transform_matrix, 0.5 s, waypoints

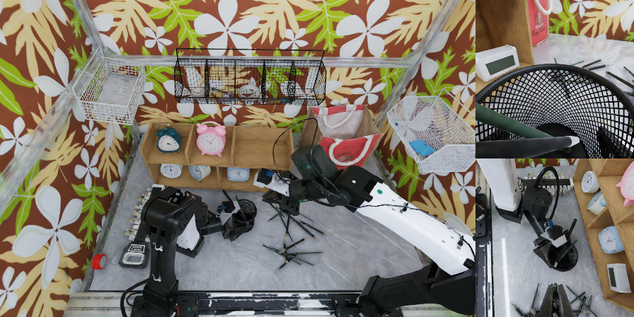R 228 7 273, 22 67 -71, 97 -22 10, 5. L 282 66 46, 34 -92 -19, -94 -35 1, 83. Camera -124 97 872, 64 -1 -77, 0 -100 1
right matrix: 0.082 0.971 0.225 0.228 0.710 -0.215 0.670 0.007 0.699 0.105 -0.708 0.273; gripper: 0.005
left matrix: 0.079 -0.937 0.341 0.282 -0.175 -0.350 -0.920 0.066 0.981 0.013 -0.191 0.046; gripper: 0.083

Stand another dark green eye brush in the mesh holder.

right matrix: 0.203 0.896 0.395 0.279 0.441 -0.444 0.780 0.063 0.874 0.016 -0.485 0.277; gripper: 0.000
left matrix: 0.079 -0.937 0.341 0.282 -0.175 -0.349 -0.921 0.066 0.981 0.013 -0.191 0.046; gripper: 0.078
